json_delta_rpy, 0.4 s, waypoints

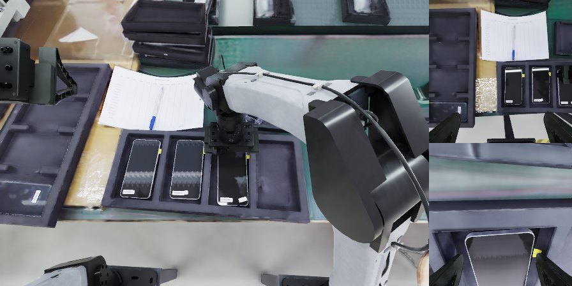R 317 -22 34, -2 -7 -100, 0 -100 7, 81. L 270 271 320, 47 -1 -88, 0 -100 1, 92. Camera 54 2 572, 47 4 -88, 5 -100 -2

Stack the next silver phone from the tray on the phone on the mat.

{"right": {"position": {"x": -4.4, "y": -2.4, "z": -14.8}, "rotation": {"roll": -1.1, "pitch": 1.8, "yaw": 0.0}, "grip": 0.89}, "left": {"position": {"x": 0.1, "y": 0.0, "z": 0.1}}}
